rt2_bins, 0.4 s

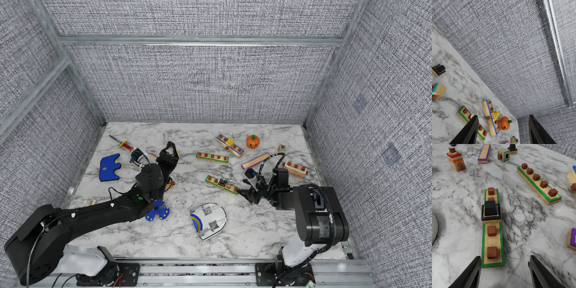R 322 -180 45, 47 75 -47, 85 -53 1, 54. L 368 111 236, 99 -10 -6, 0 -50 86, 55. Camera -128 -60 869, 64 -1 -77, 0 -100 1

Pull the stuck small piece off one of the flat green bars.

0 127 132 121 130 127 135 110 129 124 130 123 128 127 107
